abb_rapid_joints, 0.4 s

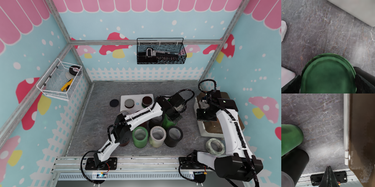R joints -8 70 74 -82 0 0, 218 -334 203, 21 -3 -98, -14 -99 0, 0. L joints -61 129 130 -60 -1 0, 271 -182 164, 25 -44 -87, -87 -49 0, 88. Camera -115 47 878, 63 0 -78, -1 -100 0
T_ROB_R: MoveAbsJ [-8.0,69.7,74.4,-82.4,-0.3,-0.4], vmax, fine, tool0;
T_ROB_R: g_MoveTo 0.0;
T_ROB_L: MoveAbsJ [-61.4,129.5,129.6,-59.7,-0.8,-0.2], vmax, fine, tool0;
T_ROB_L: g_MoveTo 87.5;

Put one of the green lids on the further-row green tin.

T_ROB_L: MoveAbsJ [-61.4,130.4,130.3,-61.0,-0.5,-0.3], vmax, fine, tool0;
T_ROB_L: g_MoveTo 85.9;
